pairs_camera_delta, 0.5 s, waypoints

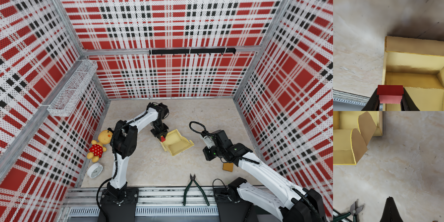R 222 232 789, -32 26 91, 87 -30 39, 0. L -29 179 891, 18 78 60, 83 -45 33, 30. Camera 884, -2 -64 -77

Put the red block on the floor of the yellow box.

R: position x=-45 y=+13 z=-23 rotation rx=+10.6 ry=-3.8 rz=+6.4 | L: position x=+51 y=-19 z=+16 rotation rx=-0.6 ry=+2.6 rz=+4.4 grip=-30
